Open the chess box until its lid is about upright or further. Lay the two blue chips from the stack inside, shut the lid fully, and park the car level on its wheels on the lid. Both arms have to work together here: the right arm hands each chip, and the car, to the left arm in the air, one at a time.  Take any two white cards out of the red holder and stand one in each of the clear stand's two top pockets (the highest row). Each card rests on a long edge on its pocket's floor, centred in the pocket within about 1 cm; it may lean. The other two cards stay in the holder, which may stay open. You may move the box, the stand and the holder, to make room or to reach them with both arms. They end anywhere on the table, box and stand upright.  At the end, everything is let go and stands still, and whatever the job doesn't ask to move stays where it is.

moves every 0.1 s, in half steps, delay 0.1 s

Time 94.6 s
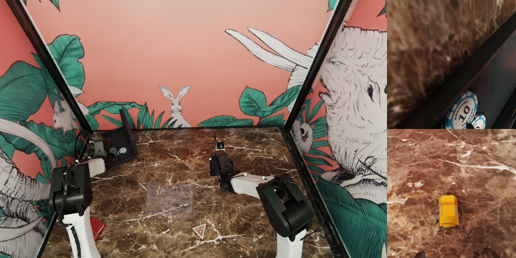C546 R524704393499560580600498504050 L393716409484572567495431572023

L533372447
L526418456
L518470463495498498500
L510510470490498495500
L512520474490498495500
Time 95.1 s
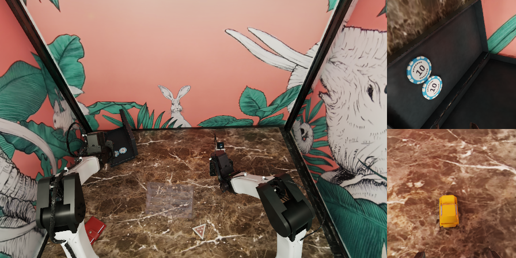C546 R523704393499560580600498504050 L396697406484568572497427568023

L511514479492498497500
L510512481494498496500
L508506486
L505496492
L501488497
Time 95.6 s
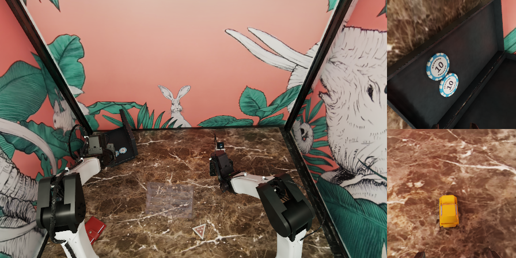C546 R523704393499560580600498504050 L397701403485572568495431572023

L502486499
L501486502
L501492502
hold
hold
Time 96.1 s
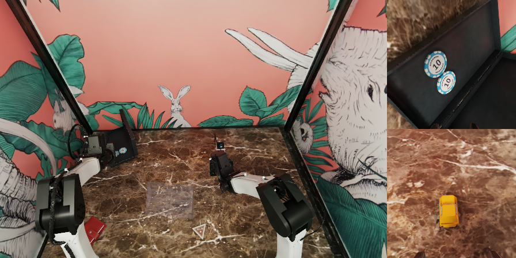C546 R523704393499560580600498504050 L397699403485571569495430571023

hold
L510480503501508515500
L521460505502514529500
L530446506503522542500
L531438508503524548500
L524448506500524551500
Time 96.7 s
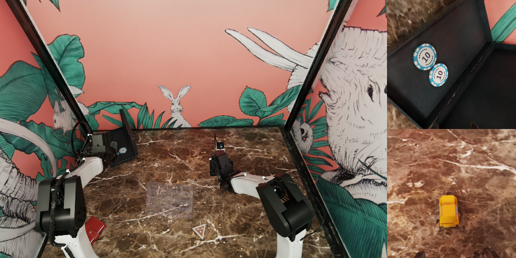C546 R523704393499560580600498504050 L403693404481567572511429569023

L519456506499522554500
L519462506500522556500
L522462507500522556500
L524462506502522557540
L522464507502520557540
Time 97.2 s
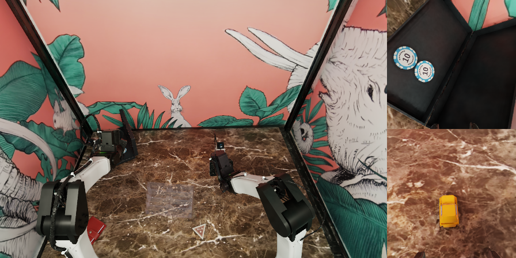C546 R523704393499560580600498504050 L409686404473560575542437566043

L524470506502520557521
L524470508502518557500
L524474508503518559500
L526474507503516559500
L526478507503514559500
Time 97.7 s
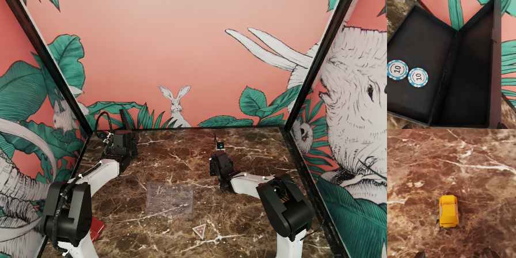C546 R523704393499560580600498504050 L417684404466551579568456558063

L526480507503514559500
L528488506503512559500
L528500506501510559500
L530514506499510558500
L532528505497508559500
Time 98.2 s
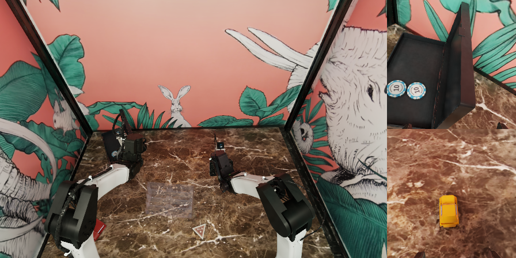C546 R523704393499560580600498504050 L425681403459537583584480550063

L527546509494506558500
L522552513493504556500
L499538537497502542500
L477522558499500526500
L463506576503500514500
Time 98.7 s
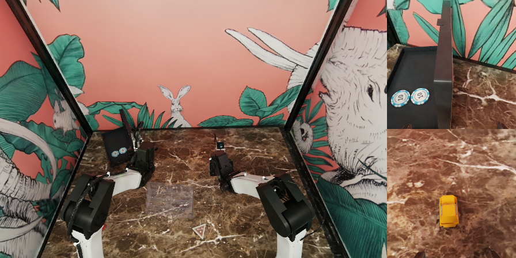C546 R523704393499560580600498504050 L430690405454530584589508545063

L451492591507498506500
L464496569505500502500
L484508542
L481518512505502490500
L464518496510498477500
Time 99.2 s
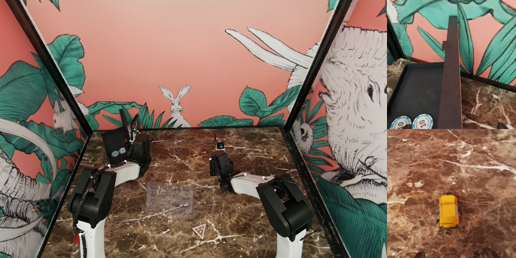C546 R523704393499560580600498504050 L423687415451525583587507549063

L455518489519494465480
L447510484524490457480
L453490490531490452479
L460480492537490450490
L461484493536488448495
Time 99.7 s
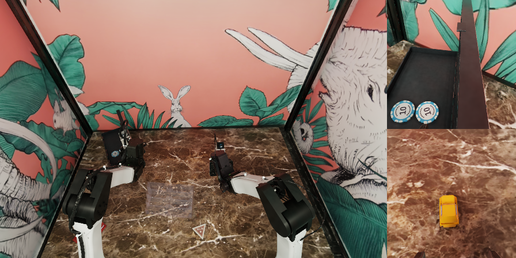C546 R523704393499560580600498504050 L415692411451529582582484554034

L463492493536488448500
L466498494534488449500
L465500492534488449500
L465502492534488449500
L463502493534488449500
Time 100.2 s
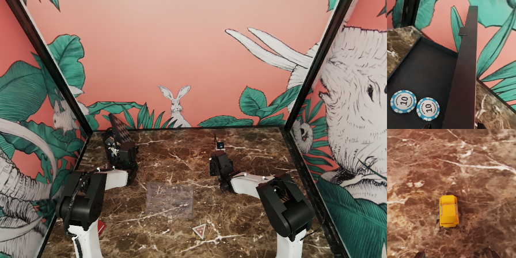C546 R523704393499560580600498504050 L408694407451531582567454558034

L466504494537488450505
L468504495537490450505
L471506496538490449500
L471508498537490450500
L472514500537488450507
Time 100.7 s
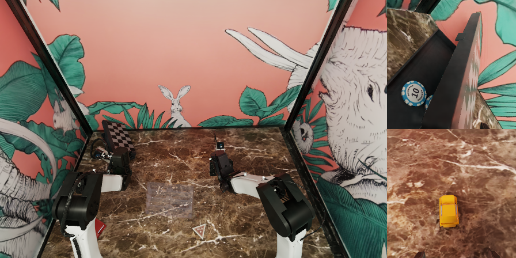C546 R523704393499560580600498504050 L402699404452532582544429554039

L474520499537488450507
L474528499535488450508
L476540498531488452500
L480542499526492460500
L485538501522494468500
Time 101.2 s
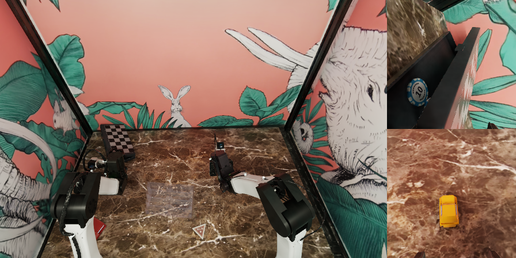C546 R523704393499560580600498504050 L397703402452531582517412544049

L490532502518496474500
L491530504517498477500
L504524483513500484500
L513518467509502490500
L516514470506502493500
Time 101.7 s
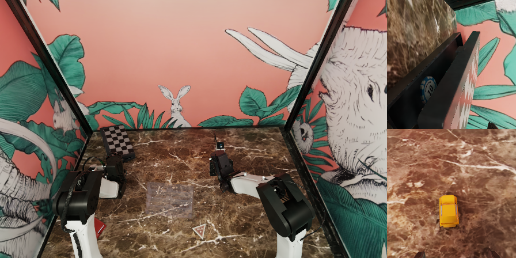C546 R523704393499560580600498504050 L397708398453532582505408539050

L517496477507502497500
L519480482512502498500
L517478478511500500500
L512482481510498498500
L507484489508498499500
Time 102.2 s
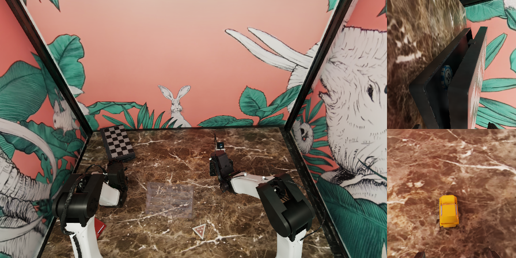C546 R523704393499560580600498504050 L400709392455533583504408538050

L499482498498506505500
L496476506487516511500
L495476508479524517500
L495482510470530522500
L495498510475524518500
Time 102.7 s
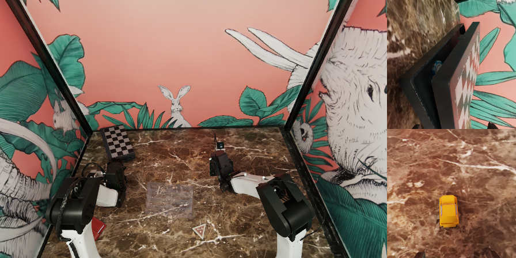C546 R523704393499560580600498504050 L401704391459535584511410542050

L500506511481518512500
L503512507488512507500
L501506508493508505500
L497498510497506503500
L496496512
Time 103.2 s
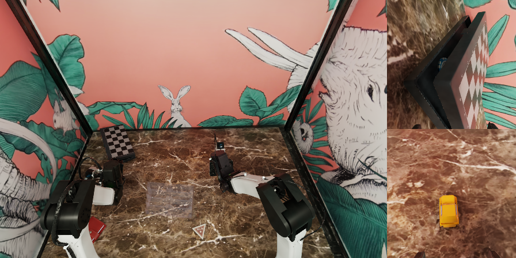C546 R523704393499560580600498504050 L401705391463540584517415549050

L495494510
L497496508
hold
hold
hold
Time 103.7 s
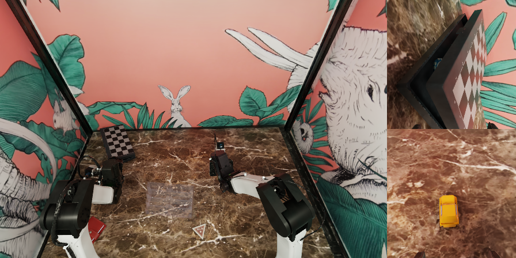C546 R523704393499560580600498504050 L401704392464540584519415548050

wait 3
L499504498
L499504498
hold
hold
L498498501491506505500
L497492503481514512500
L496486506474522516500
L498474507471528520500
L502470506470532522500
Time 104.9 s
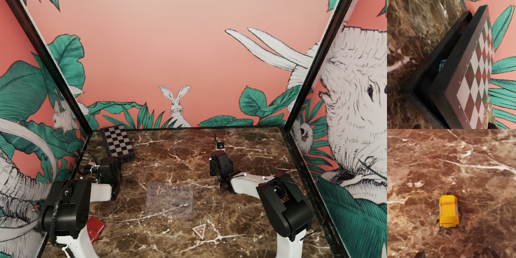C546 R523704393499560580600498504050 L399704394467546582527421555050

L505476502465534522500
L506484500464534522500
L507488495464534522500
L508492493472524515500
L509494490482516509500
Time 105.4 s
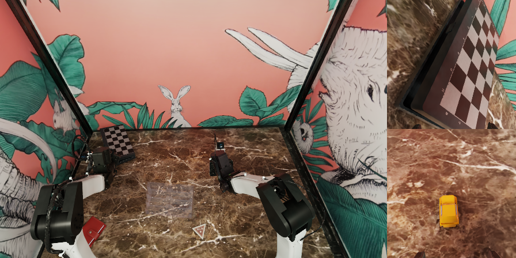C546 R523704393499560580600498504050 L398700396474557578546437562050

L509494490491510505500
L507490491497506503500
L505484496
L506482498
L504484499
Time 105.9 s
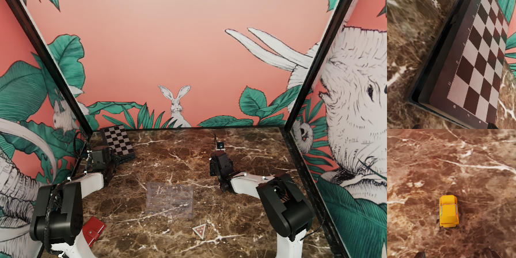C546 R523704393499560580600498504050 L399701394476561576550441563050

L504490499
hold
L504504499
L502504499
L502504499
L502504499
L501504497
L501504497
L501504497
L501504497
hold
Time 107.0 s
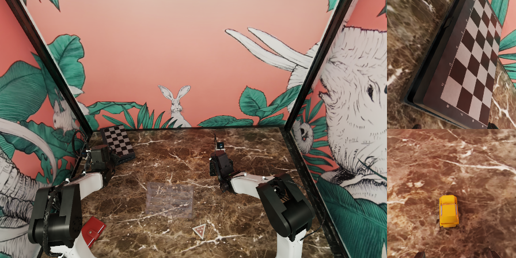C546 R523704393499560580600498504050 L399699394476560577550440562050

hold
hold
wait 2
L493502511500500500460
L489506521500500500460
L485508534500500500469
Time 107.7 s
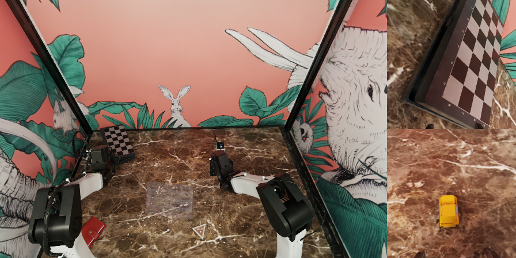C546 R523704393499560580600498504050 L399699394476560576550440562010

L478510543500500500489
L472516545
L471520541
L477532535
L481544529
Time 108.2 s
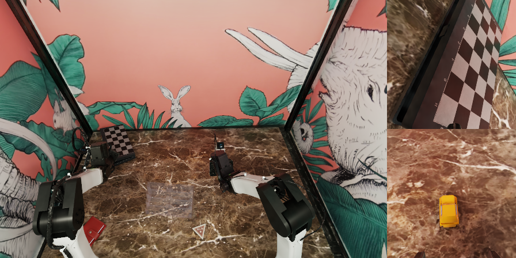C546 R523704393499560580600498504050 L396701401476560577550440562000

L487538522
L488530519
L488522519
L488514519
L487524516
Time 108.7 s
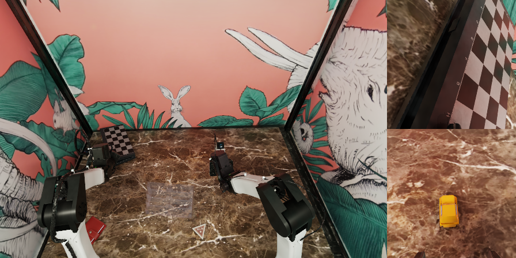C546 R523704393499560580600498504050 L395707402477561576550440563000

L487528511
L488532509
L489538506
L488544502
L489550500
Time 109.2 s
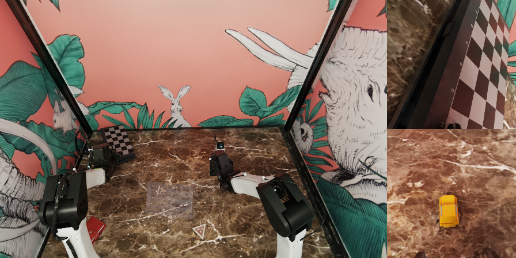C546 R523704393499560580600498504050 L395707404477557579551438560000

L490550495494498500500
L491550493491498499500
L490550491489498500500
L491550488487498499500
L491550488487498499500
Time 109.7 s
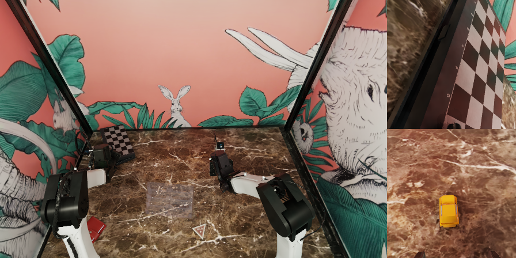C546 R523704393499560580600498504050 L395707405477555580551437559000

L491550488487498499500
L491548486487498499500
L492546486487498499500
L494542483485498499500
L495536482485498499500
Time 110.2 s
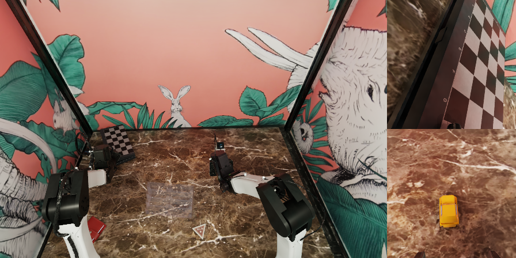C546 R523704393499560580600498504050 L394709406477555580551437558000

L498528484487500499500
L500500500500500500500
hold
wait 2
R497522516500496500500 L505476485
R496546534500494500500 L511448472497500499500
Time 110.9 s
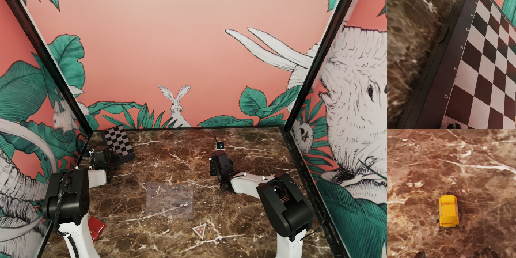C546 R523704393498560580600498504050 L394711405477557579551438560000

R494548534501492502500 L510442470
R496544540503492501500 L514418465497500499500
R496528544506494504500 L516392470
R491512544508494503500 L516386481511500500500
R492516541508496503500 L513392499520500501500
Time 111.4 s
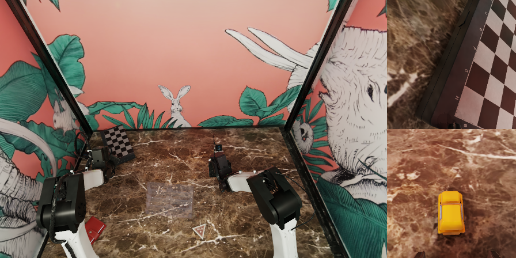C546 R522715398496561579600497507050 L395708395478568570549446568000

R494520541505496502500 L510408515524500502500
R496514534505498502500 L509422522525500503500
R500506522 L508420527527500503500
R502496510 L507416529529500504500
R501494508 L507414529529500504500
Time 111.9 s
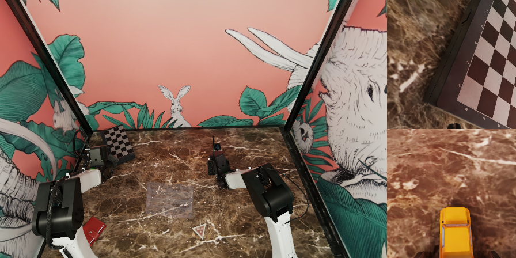C546 R522719402496561579600497508050 L396707394478570568549448569000

R501494508503498501467 L504416528529500504500
R501494508503498501467 L502428527527500503500
R501496508503498501483 L502452523520500501500
R500498506503500501493 L501480515511500500500
R500498504501500502493 L501494508
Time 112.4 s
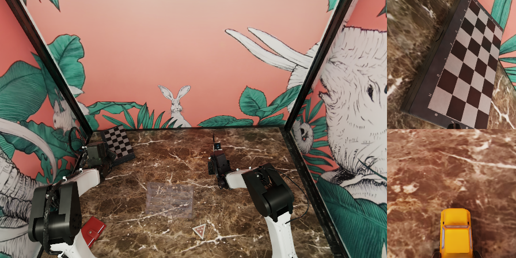C546 R522718403495560580600498508024 L396697397477561576550440563000

R499500503500500500493 L501498504
hold
R501504497
R501504497 L500504500
R501504497 L500504500
R501484497
R501466497
R501454497
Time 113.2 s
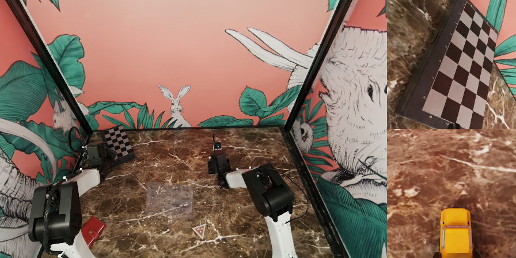C546 R522718403495560580600498509024 L396697397477560577550439562000

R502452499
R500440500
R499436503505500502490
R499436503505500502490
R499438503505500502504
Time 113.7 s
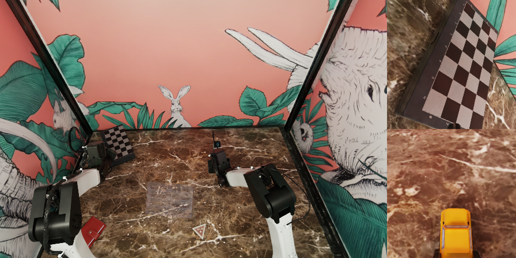C546 R522715403495562579600497509024 L396697397477560577550439562000

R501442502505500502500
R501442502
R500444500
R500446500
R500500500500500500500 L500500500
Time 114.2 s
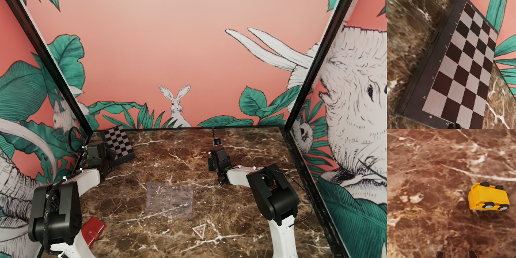C546 R522711403495561579600497509018 L396697397477560577550439562000

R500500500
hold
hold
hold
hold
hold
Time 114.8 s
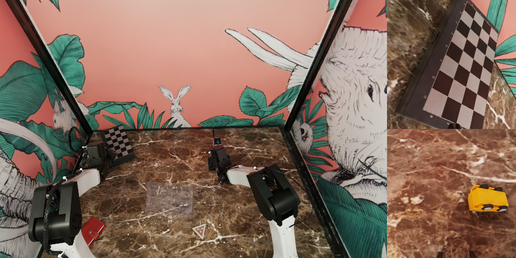C546 R522711404495561579600497509018 L396697397477560577550440562000

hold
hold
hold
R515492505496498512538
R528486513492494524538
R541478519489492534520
